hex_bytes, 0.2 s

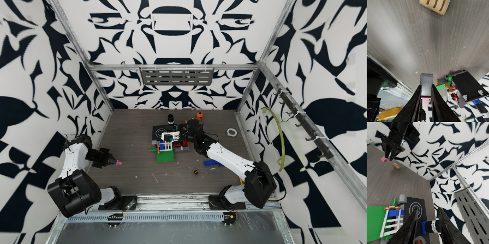R -89 589 420, -90 21 37, 10 -74 66, 37. L -402 759 319, 32 94 15, 21 -22 95, 21. Camera 891, 1 77 63, 100 -1 0

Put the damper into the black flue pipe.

9A368A98971A7C786D9B073DA3F6A359981997DFFF
